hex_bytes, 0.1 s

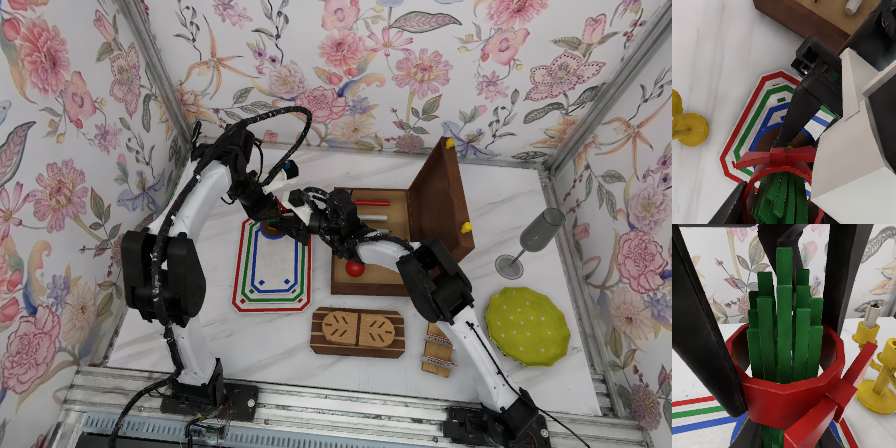R -139 795 525, -98 11 15, 15 1 99, 25. L -145 741 525, 33 92 22, 51 2 -86, 45. Camera 899, 1 84 54, 100 -2 0

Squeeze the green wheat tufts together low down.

800800800800800800CBD7FE7FD7F08187FB800978
